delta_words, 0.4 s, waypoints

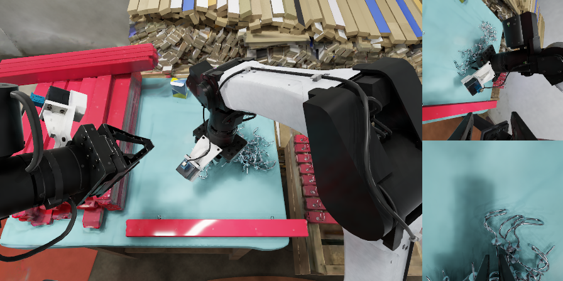R 8 546 250, -10 99 -12, -74 0 67, 12. L -109 336 163, 58 62 53, 64 -75 18, 43. Camera 569, 0 88 48, 100 0 0

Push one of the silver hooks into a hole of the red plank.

R left 2 down 11 tipaway 0 close 1 L up 1 away 1 tipaway 0 close 1
